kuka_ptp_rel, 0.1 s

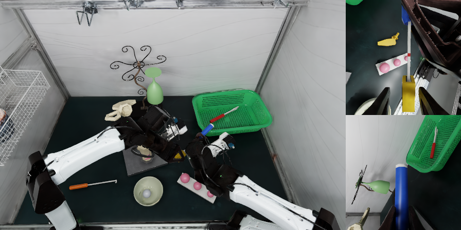R joints 49 56 40 -11 49 82, 286 -173 248, 95 -7 -30, -29 -48 -83, 18. L joints -52 100 94 -50 26 -15, 219 -85 225, -3 -67 -75, -69 -53 50, 46. Camera -140 -65 878, 65 0 -76, -1 -100 0

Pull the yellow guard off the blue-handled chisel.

R: GRIP(0.0)
L: PTP_REL {A1 0.00, A2 -0.08, A3 -0.02, A4 -0.02, A5 0.02, A6 0.02}
L: GRIP(45.9)
